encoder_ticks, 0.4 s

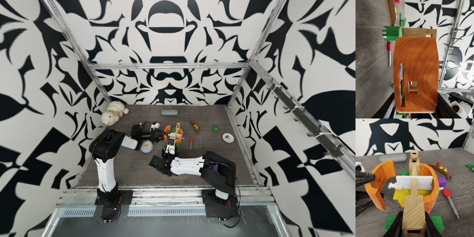R joints 69 104 57 -19 71 65, 274 -35 119, 93 -21 -31, -22 -98 -1, 26. L joints -17 122 49 75 71 -93, 351 31 111, 5 -100 -3, 6 -3 100, 47. Camera -54 -57 801, 63 -1 -78, -1 -100 1
2827,3227,2700,1827,2854,2786,26,1854,3436,2600,2896,2853,989,47

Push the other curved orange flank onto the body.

2827,3224,2696,1830,2880,2783,0,1836,3462,2616,2958,2865,981,2
